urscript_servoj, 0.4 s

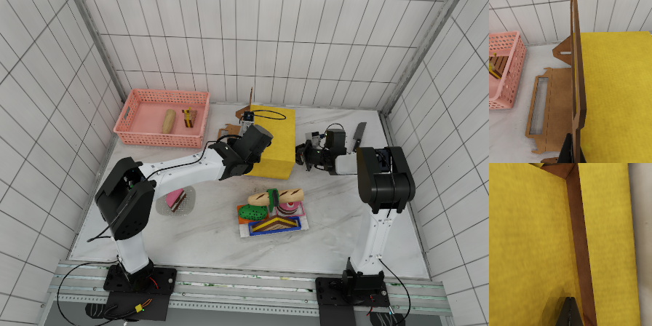R joints 4 119 60 20 -53 56, 451 -131 58, 40 83 -38, -15 -36 -92, 0. L joints -48 103 77 -19 -38 -27, 396 23 178, 83 0 -56, -4 -100 -7, 2. Camera -145 0 856, 56 3 -83, 5 -100 1
servoj([0.0742, 2.0822, 1.0551, 0.3500, -0.9278, 0.9758]) # right
rq_move(255) # right
servoj([-0.8328, 1.7906, 1.3517, -0.3338, -0.6632, -0.4724]) # left
rq_move(248) # left

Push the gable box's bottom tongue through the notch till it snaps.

servoj([0.0941, 2.0589, 1.0633, 0.3596, -0.9158, 1.0189]) # right
servoj([-0.8542, 1.8171, 1.3737, -0.2984, -0.5907, -0.4776]) # left
rq_move(255) # left
